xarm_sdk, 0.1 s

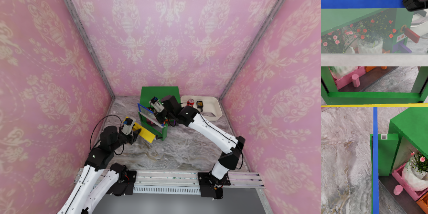R 299 82 322, 44 63 -64, 81 -58 -1, 4. L 217 191 290, 77 -52 -38, -56 -83 1, 50. Camera -100 40 889, 63 2 -78, 2 -100 0
right.set_servo_cartesian([299.5, 81.7, 322.0, -178.9, -50.4, 53.4])
right.set_gripper_position(35)
left.set_servo_cartesian([216.7, 191.3, 290.4, 179.0, -67.8, -33.2])
left.set_gripper_position(456)

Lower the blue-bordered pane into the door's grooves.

right.set_servo_cartesian([297.4, 78.6, 302.2, -178.8, -50.8, 53.2])
right.set_gripper_position(0)
left.set_servo_cartesian([216.7, 191.3, 290.6, 179.0, -67.8, -33.2])
left.set_gripper_position(348)
